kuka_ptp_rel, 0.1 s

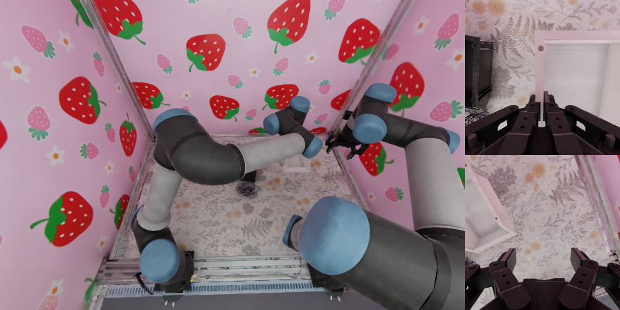R joints -212 -109 116 -96 -90 -6, 368 -374 291, 0 0 -100, -42 -91 0, 70. L joints -237 -60 78 -109 -90 -57, 485 -196 170, 0 0 -100, 0 -100 0, 3. Camera -119 74 895, 63 -1 -78, -2 -100 0

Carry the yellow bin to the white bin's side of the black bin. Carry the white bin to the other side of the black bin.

R: GRIP(70.1)
L: PTP_REL {A1 0.07, A2 0.22, A3 0.56, A4 -0.74, A5 -0.10, A6 0.09}
L: GRIP(0.2)
